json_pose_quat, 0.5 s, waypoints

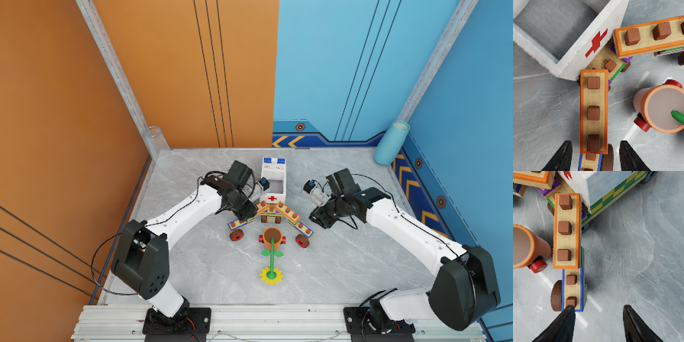R 293 -140 141, 35 35 -87, 73 -68 2, 45. L 314 87 138, 28 -33 -90, -82 -57 -4, 45. Camera -135 58 871, 65 1 -76, 0 -100 -1
{"right": {"position": [0.293, -0.140, 0.141], "rotation": [0.093, -0.886, -0.388, -0.236], "gripper": 0.045}, "left": {"position": [0.314, 0.087, 0.138], "rotation": [0.084, 0.861, -0.458, 0.207], "gripper": 0.045}}

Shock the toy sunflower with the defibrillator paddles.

{"right": {"rotation": [0.091, -0.889, -0.382, -0.236], "gripper": 0.046}, "left": {"position": [0.316, 0.086, 0.141], "rotation": [0.092, 0.860, -0.454, 0.213]}}
